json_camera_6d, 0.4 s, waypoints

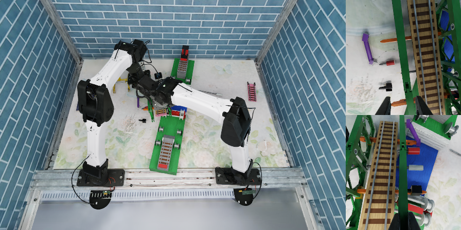R -29 -64 857, 5 -4 100, 97 -24 -6, 11. L -138 -130 920, 19 47 86, 98 -13 -15, 31. Camera 890, 2 -49 -87
{"right": {"position": [-0.029, -0.064, 0.857], "rotation": [-0.239, -0.970, -0.031, 0.970, -0.237, -0.056], "gripper": 0.011}, "left": {"position": [-0.138, -0.130, 0.920], "rotation": [-0.044, -0.871, 0.489, 0.980, -0.132, -0.147], "gripper": 0.031}}

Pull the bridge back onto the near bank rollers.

{"right": {"position": [-0.032, -0.064, 0.856], "rotation": [-0.241, -0.970, -0.030, 0.969, -0.239, -0.055], "gripper": 0.000}, "left": {"position": [-0.130, -0.121, 0.918], "rotation": [-0.120, -0.860, 0.496, 0.983, -0.172, -0.060], "gripper": 0.031}}
